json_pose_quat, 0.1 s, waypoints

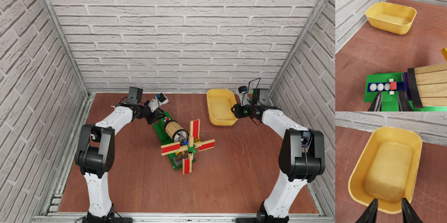R 513 -285 139, 68 22 -70, 27 -96 -5, 37. L 466 92 154, 35 -74 -58, -91 -40 -4, 21. Camera -131 70 901, 63 0 -77, 0 -100 0
{"right": {"position": [0.513, -0.285, 0.139], "rotation": [0.073, -0.915, -0.116, -0.380], "gripper": 0.037}, "left": {"position": [0.466, 0.092, 0.154], "rotation": [0.237, 0.739, -0.492, 0.394], "gripper": 0.021}}

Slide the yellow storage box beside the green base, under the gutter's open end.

{"right": {"position": [0.528, -0.316, 0.115], "rotation": [0.060, -0.935, -0.029, -0.348], "gripper": 0.035}, "left": {"position": [0.459, 0.095, 0.142], "rotation": [0.246, 0.749, -0.488, 0.374], "gripper": 0.020}}
